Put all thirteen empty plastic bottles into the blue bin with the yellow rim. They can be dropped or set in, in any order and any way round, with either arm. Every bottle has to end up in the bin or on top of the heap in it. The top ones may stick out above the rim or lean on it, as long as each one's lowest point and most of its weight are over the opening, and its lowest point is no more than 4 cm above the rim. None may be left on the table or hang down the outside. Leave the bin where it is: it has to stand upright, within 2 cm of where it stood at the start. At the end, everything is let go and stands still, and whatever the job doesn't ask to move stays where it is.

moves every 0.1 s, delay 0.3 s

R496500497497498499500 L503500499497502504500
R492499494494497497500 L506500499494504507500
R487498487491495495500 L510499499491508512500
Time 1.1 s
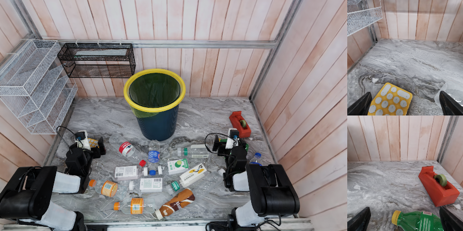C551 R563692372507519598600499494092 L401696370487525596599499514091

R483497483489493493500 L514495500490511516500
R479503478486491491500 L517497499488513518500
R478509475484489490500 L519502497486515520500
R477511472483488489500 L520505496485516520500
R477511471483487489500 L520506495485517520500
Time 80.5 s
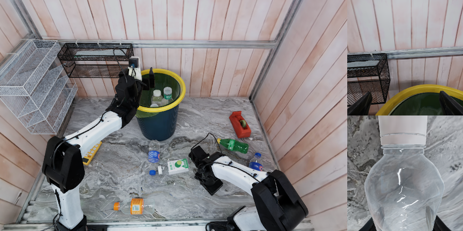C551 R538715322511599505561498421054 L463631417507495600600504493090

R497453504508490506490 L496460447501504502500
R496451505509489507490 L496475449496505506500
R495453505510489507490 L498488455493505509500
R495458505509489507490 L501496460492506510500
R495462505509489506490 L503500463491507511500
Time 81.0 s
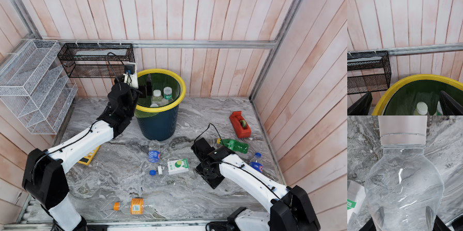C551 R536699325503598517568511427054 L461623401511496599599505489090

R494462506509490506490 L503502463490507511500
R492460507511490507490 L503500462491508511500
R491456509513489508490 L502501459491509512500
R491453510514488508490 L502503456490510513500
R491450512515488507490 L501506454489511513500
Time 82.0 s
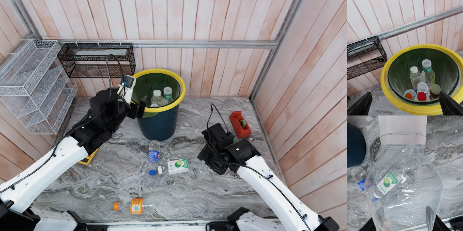C551 R532672333486591540581534451054 L461627375527525593592523468090

R488449515517488505490 L499510454491512512500
R487449517517488505490 L498511455491512512500
R485449518518488504490 L498512455491512511500
R484449520519488504490 L497513456491512511500
R483447521521487504490 L497514457491512511500
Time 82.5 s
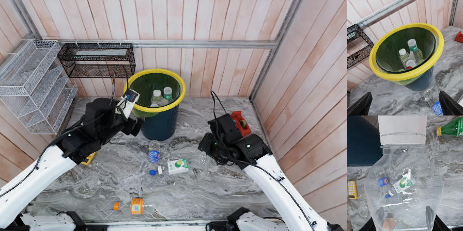C551 R529657338478583551585542468054 L462633360534543584582530451090

R482445523523487504490 L497516458491512511500
R482444524525488504490 L496518459491513511500
R482443525526488503490 L496519459491513511500
R482442527529489503490 L495522459491513512500
R481440528531489503490 L496523460490513512500
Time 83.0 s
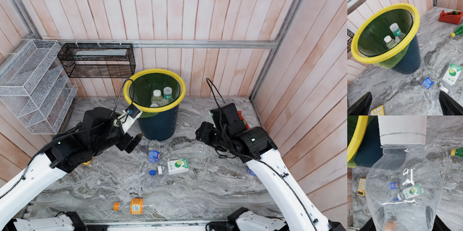C551 R525645345471574561588545487054 L462640346539557572570532436090

R482440529533491504490 L496525461490513512500
R484438531535492504490 L495525463491513511500
R486438533537494505490 L495527463491513511500
R487441534537495505490 L494526464491513511500
R490442536538496506490 L495526465491513511500
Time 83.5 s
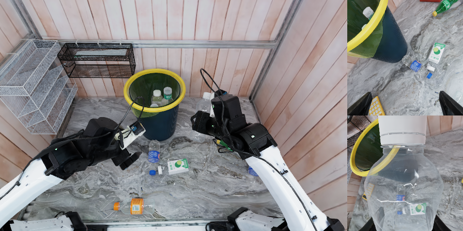C551 R521633354464557574589544509054 L462650334540571558556531423090

R492437537539496507490 L494527466491513511500
R492434537538495508490 L494528467491513511500
R490431536536493508490 L494529468491513511500
R487432533533490507490 L494529469491513511500
R484433531531488505490 L494530469491513511500
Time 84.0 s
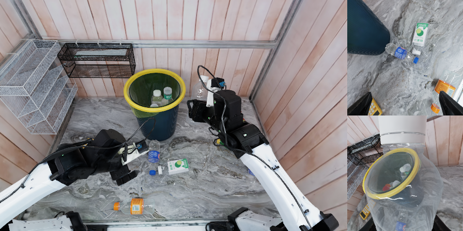C551 R518625369462532587589539525054 L462661323537583542540527412090

R479434529529486504490 L494532470490513511500
R476431526530485503490 L495534471490512511500
R473437523528485502490 L495536473489512512500
R471444522527486500490 L495536474489512512500
R469452521526489498490 L495536475489512512500
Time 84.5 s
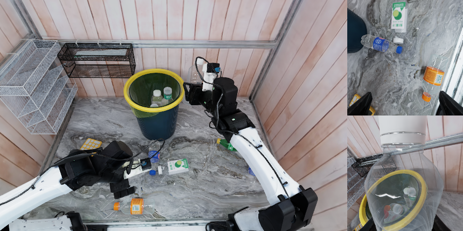C551 R513618387453515587585533540054 L461674313531591527525520405090

R469458520526491497490 L495535475490512511500
R471462516525495496490 L496531477491511510500
R473463511524497497490 L497526481492510508500
R477461506523498498490 L498520484494508507500
R487456500520499501490 L498512488496506505500
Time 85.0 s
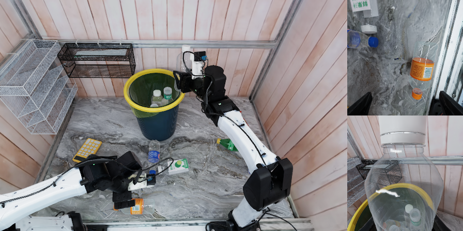C551 R503618401446507584583520552054 L460689306520597511511509401090

R492456499519501502490 L497509489496506504500
R494456498518501503490 L496508490496505504500
R492459499518501503490 L495509489496505504500
R492462499517501503490 L494509489496505505500
R493463498516501503490 L494508489497504504500
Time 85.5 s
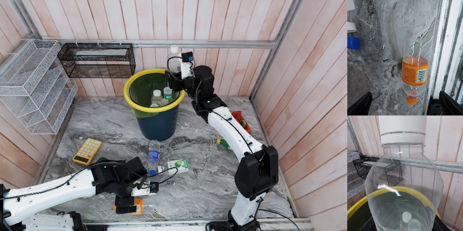C551 R496620406445503583583510555054 L461694303516599505505505400090

R494462497515501503490 L495507490497504504500
R494461497515501503490 L495507490497504504500
R494461497515501504490 L495506490497504505500
R496460496514500505490 L494505490497504504500
R498459494514499505490 L494503491497504504500
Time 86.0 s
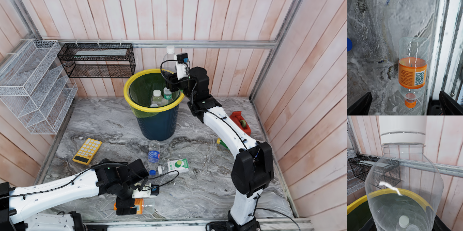C551 R494622408447502585585504553054 L461697302514599503504503400090

R499457493513499506490 L493502492498503503500
R499456492513499506490 L493501492498503503500
R499457492512499506490 L493501492498503503500
R499458492512499506490 L493500492498503503500
R499463492511499505490 L493500493498503503500
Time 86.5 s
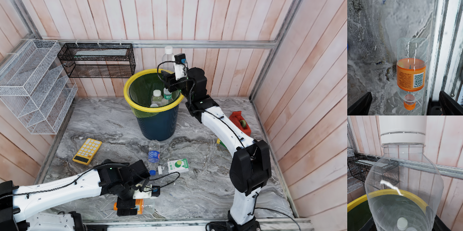C551 R493622409447501585585502553054 L461698302513599502503502400090

R499473493508499504490 L494500494498502503500
R500483495505499502490 L496500496
R501489496503500501490 L498500498
R501493496
R501495497
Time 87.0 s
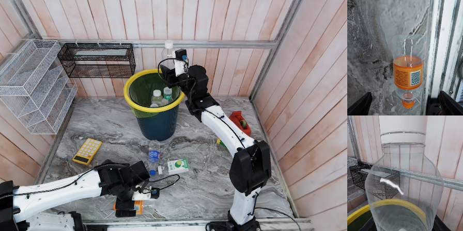C551 R492614409447491584585501553054 L460699300511599500500500400090

R501497497
R502497497
R502497497
R501497497
R501498498
hold
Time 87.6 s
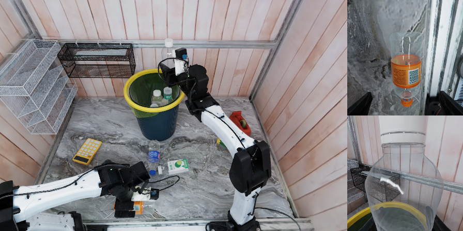C551 R492613408447489584585500553054 L459699300510599499500499400090

R500503501
R500504501
R500504501
R500504501
R500504501501500501490 L512509505503500495500
R501504500502500502490 L523519509505500490500
R501504500503500502490 L521519508505500491500
R501508500 L514526503503500495500
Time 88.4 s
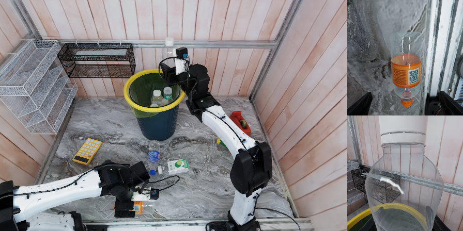C551 R493611407447488584585500553054 L460699300511599500500500400090

R501508499503500502490 L509531500501500497500
R501513499 L501536497499500501500
R501516499502500501490 L496536496498499503500
R502515499 L498525497499499502500
R502513498 L498518497499499502500
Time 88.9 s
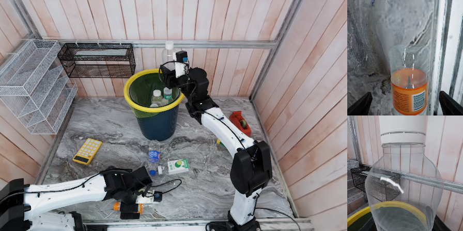C551 R492616408447488584585500553054 L462710300514599501498501400090

R502514499501500501490 L500510498
R502517499499500500490 L499507499
R501510499500500500539 L498505498500499500460
R502505499500500501539 L498505498500499501460
R502500499501500501528 L498504498500499501460
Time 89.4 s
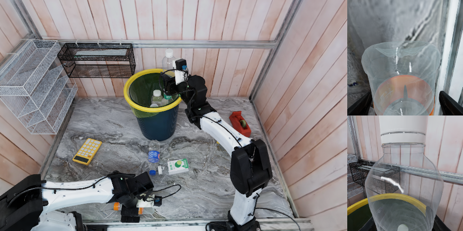C551 R492624408447490584585500553054 L461717299511599500498500400090

L498503499500499501474
L498503499500499501475
L498503499500499501475
L498503499500499501475
R505500494 L498493499
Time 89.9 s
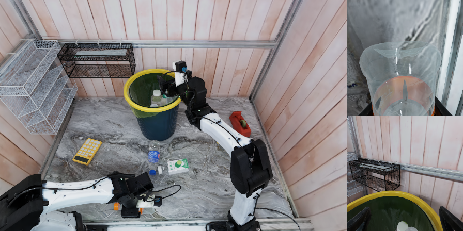C551 R492625407447490584585500553091 L461717299511599500498500400057

R508498487 L497482499
R513496478 L496471505500497499490
R517492472 L497460512502494497490
R521492471499500500500 L498453521503490493490
R524493473497501500500 L496453526504486492490
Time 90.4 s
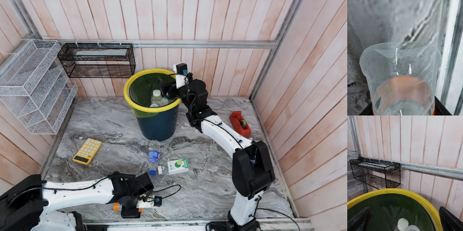C551 R494626404447490584585500553091 L460716298509600499499499400057

R528498476494502499500 L493455528504484492490
R529507478490503497500 L492456528504484492490
R529516481487503496500 L493456529505483490490
R529521482485504495500 L494455530506483489490
R530527484483505494500 L494454529507484488490
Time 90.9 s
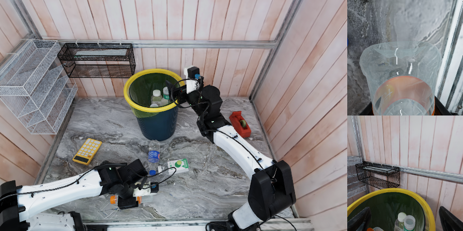C551 R505618390450488585586500551091 L460701307518598506515503401057

R530530485482505493500 L495453530508484487490
R532533486481506493500 L496452530510485486490
R532536487481507493500 L496452530511485486490
R532538487480507492500 L497450529512486485490
R532539487480507492500 L497448530512487485490
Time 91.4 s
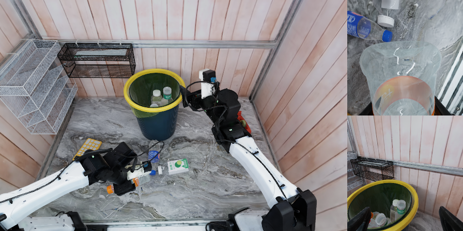C551 R518618381456499590590502544091 L457688318527595518537507407057

R534539487480508492500 L498446531514488484490
R534539486480509492500 L499445532515488484490
R534540485480509493500 L500443531517489484490
R534541485480509493500 L501441532519490483490
R534542484480509493500 L500438533521490483490
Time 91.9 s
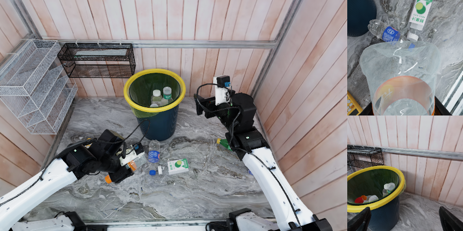C551 R532624374466515593594502534091 L455675328535588533553510416057

R533542484480509494500 L499436534522490482490
R532543484480509495500 L499434535524491482490
R531543483480509495500 L499432535526491482490
R530544483480509496500 L499430535527491482490
R530543482480509496500 L498427535529491482490
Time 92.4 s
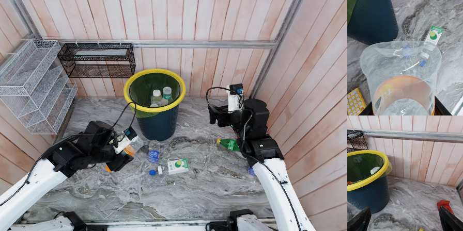C551 R546631367479531593598501521091 L455661337542576550564514425057

R530543482481510497500 L496424535530491482490
R529543482481510497500 L494421535531491481490
R528545481481509498500 L492420534532491481490
R527544482480509499500 L491420533532491482490
R526545481480509500500 L491420531532492483490
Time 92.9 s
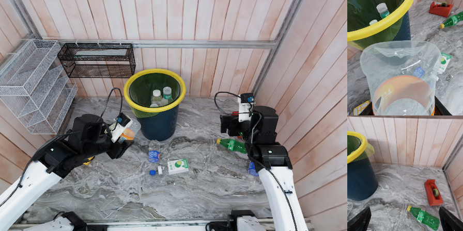C551 R558641360493545589600500508091 L456648347548557567573518433057

R525545481481509500500 L490422530531492483490
R524547480481509501500 L489423530530493484490
R524547480481509501500 L489425531528493484490
R523546481481509502500 L491427532526494485490
R522547481481508502500 L492425530525495486490
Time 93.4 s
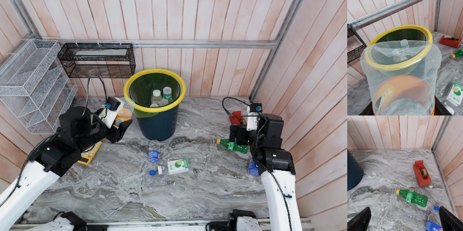C551 R569653353505559580600500494091 L454631358549529582581521445057

R514537486485505502500 L493430519523497488490
R513538486485505503500 L493429518521498488490
R514541485484506503500 L495431521520499488490
R518548483482508504500 L498433531518499487490
R518552482481508505500 L500439535516500487490
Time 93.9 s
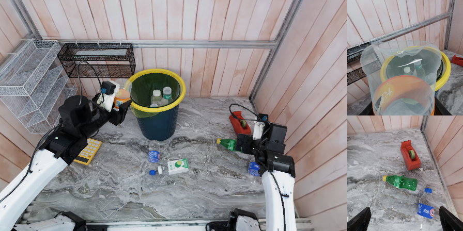C551 R577664348514569571598499482091 L454621370546513588586519452057

R518552482481508506500 L502447535514501487490
R517551482482507506500 L503450535514501487490
R515549483483507506500 L504455534513501487490
R514547484485506506500 L505457534512501487490
R509534489489504505500 L500458520513500490490
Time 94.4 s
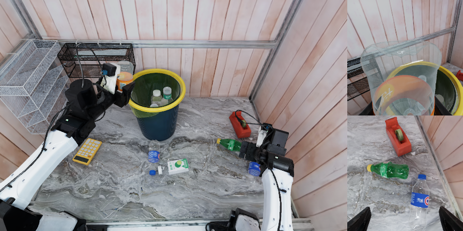C551 R585678342518580558596499470091 L457614386547505588588512453057

R508530491490503504500 L499459517513499490490
R506527492491502504500 L497460515513499491490
R507530491490503505500 L498459518513499491490
R504527491490502505500 L496462513513499492490
R502523492491501505500 L495463510512499493490
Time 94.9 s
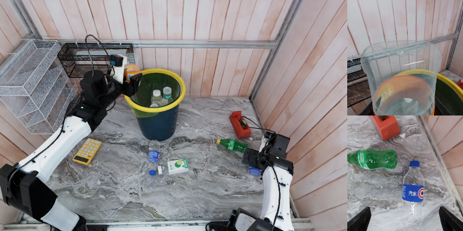C551 R590689339520585549593499463091 L462615398548502588588504452057

R501521492492501504500 L493461507512499494490
R501521491492501505500 L493459507513499494490
R500521491491501505500 L493460506513499494490
R499520491491501505500 L493462506512498495490
R498520491492501505500 L493463506512498495490
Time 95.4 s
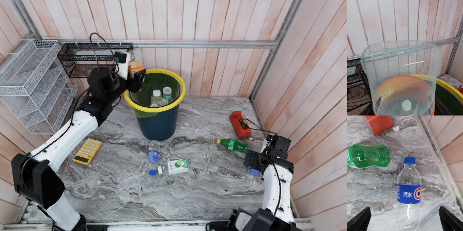C551 R592694337520587545592499461091 L464617404548501588588500452057

R499520490492501505500 L492462506512498495490
R499520490492501505500 L492462505512498495490
R498518491492500505500 L491461502512498495490
R497516492493500505500 L490460500512498496490
R496515492493500504500 L489460498513498496490
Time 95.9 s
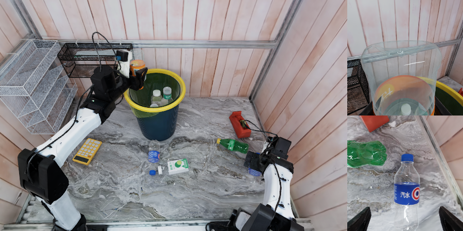C551 R594696337520588543591499459091 L465618408548500588588498452057

R495514492493500505500 L489459498513498496490
R495514492493500505500 L489461498512498497490
R495514492493499505500 L489462498512498497490
R495512492493500504500 L491466498511498497490
R496508493495500503500 L494475497508499498490
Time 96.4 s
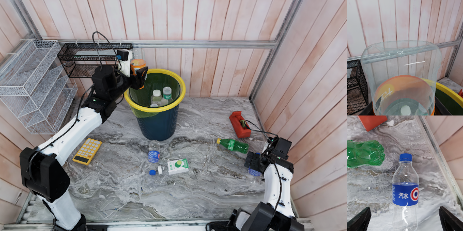C551 R594697337520588542591499459091 L465617408548499588588498452057

R496505495497500502500 L497486497505500499490
R498503497 L498493498
R499502498 L499496498
L500498498
L501499498
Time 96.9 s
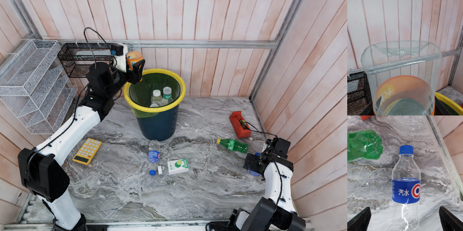C551 R593699335517591537591499459091 L463609409546489588589499453057

L501499498
L500499498
L500499498
hold
L500499498
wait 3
R508503513505501497500 L499499498502500499490
R516507526509502495500 L499499498504500499490
R518507529510502494500 L499499498505500498490
R516515526508502495500 L499507499504500499490
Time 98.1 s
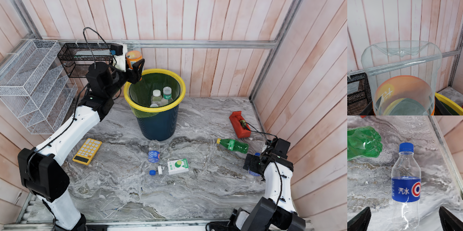C551 R593700335517591537591499459091 L463608408546489588588500453057

R512521522505502497500 L500515501
R507528515501502500500 L500523502
R504529510499502501500 L499525502
R503519508500502500500 L499526502501500500490
R503512506501501499500 L499525501500500500490
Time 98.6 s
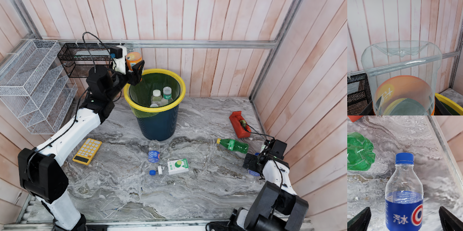C551 R596711340518591538591499458091 L463611408546486587588500453057

R503504506 L499525502499499500490
R503501505502501499500 L499527502498499500490
R502499505501501499460 L498519502498499500535
R502499505501501499460 L498512502499499500535
R501498505501501499460 L498505502500499500526
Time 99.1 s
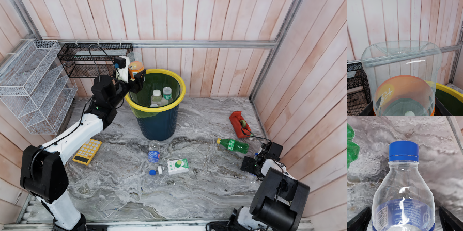C551 R597718341517592536591500458091 L463622408547488588588500453057

R502498505502501499474 L498506502
R502498504501501499475 L499507502
R502498504501501499475 L499507502
R501498503501501499475 L499507502
R501488503 L495506495
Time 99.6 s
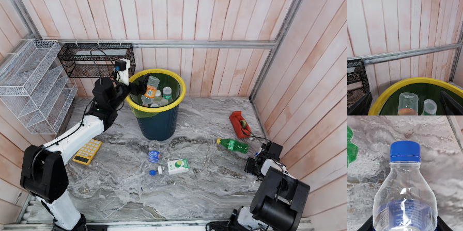C551 R597718341517592535590500457057 L463623408547488588588500453090

R500477502 L492503488
R496466503503499500490 L487499478
R492458503505497499490 L484491470
R486455504506496499490 L487488467501501500500
R481457504507494500490 L493488467499502501500
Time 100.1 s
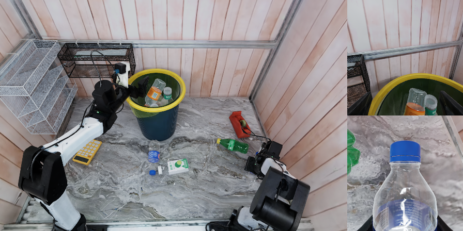C551 R597714342518591536590499457057 L461627405546491588588499453090

R477458506508493500490 L503495469495504503500
R475458507510492500490 L510505470491505506500
R474459509511492500490 L514513472488506508500
R474458511512491500490 L522520471486507509500
R474457512513491500490 L525523471486508511500
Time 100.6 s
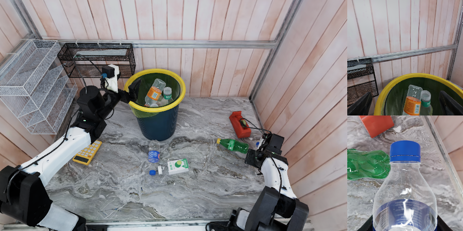C551 R591698346519586547593500464057 L456618392546488588589501454090

R474457513514491500490 L525524472486508511500
R474457513514490500490 L525523473486508512500
R474456514515490501490 L525521472487508513500
R474455515515490501490 L525517471488509513500
R473454515516490501490 L524514470489509513500
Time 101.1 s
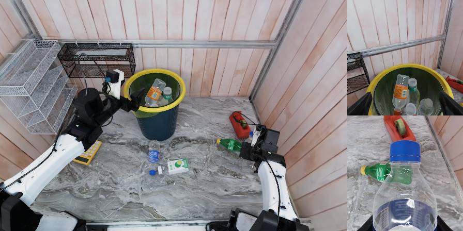C551 R582685351514578561597503475057 L463621380554503584584504446090

R473452516516490501490 L523514469490509512500
R473451516517490501490 L523515468490509513500
R474448518518490501490 L521518468490510513500
R473447517519490501490 L519517469491509513500
R473446518519490501490 L517519469492509513500
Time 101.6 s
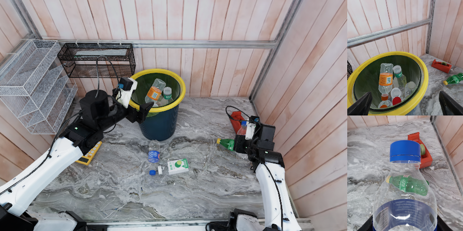C551 R572673357504569572599506488057 L473626369563520575575508435090

R473445518520489501490 L518519468492510512500
R473444518520490502490 L516520469493509512500
R473445518520490502490 L515521470493509512500
R472445518520489502490 L514523472493509512500
R472446519520489503490 L513524474493509511500
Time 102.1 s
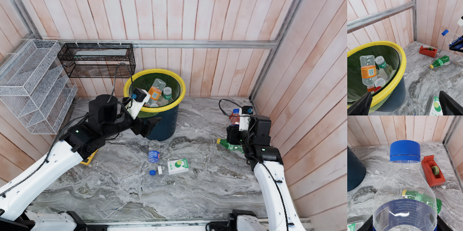C551 R561660363494556582600508502057 L480632357568535564565512425090

R472446519521490503490 L513526478493509511500
R471445518522490503490 L513530481493508511500
R471443518523490503490 L514535484492508512500
R472441518524490503490 L515541487491508512500
R472440518525489503490 L515548490489508513500
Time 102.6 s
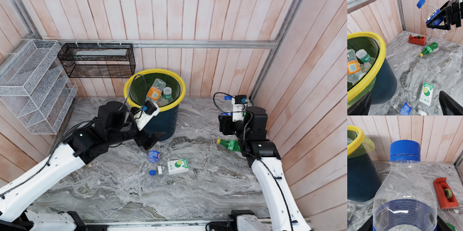C551 R550647370482542589598509516057 L485639348570546554555514418090

R472439517526489503490 L515551491489508514500
R471438516526489503490 L515553491488508514500
R471436515527489503490 L515554490488508514500
R471435514528489503490 L514554491488508513500
R472435512528489503490 L513553491488508513500
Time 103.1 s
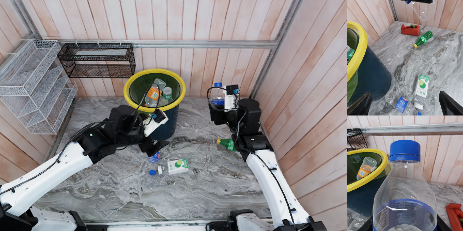C551 R539635378469523592595507530057 L489650346568557546547514413090

R471435511527489503490 L512553491488508513500
R471434510527489503490 L511553490488508514500
R470436509526489503490 L510552489489508514500
R470439508524489503490 L510550489489507514500
R469443508521489503490 L509547489490507513500
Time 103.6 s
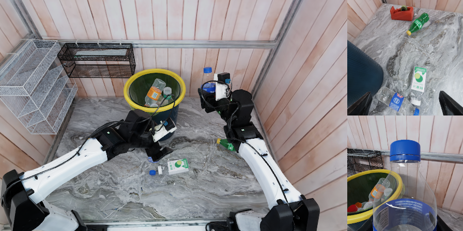C551 R527622386457502590590503543057 L493665347563569536540512409090

R468446508519489504490 L509546490490507513500
R466454508517489504490 L508543491490507513500
R464461509514489505490 L508542491490507513500
R463470510512490506490 L507541490490507512500
R464475510510490507490 L505541488490507512500
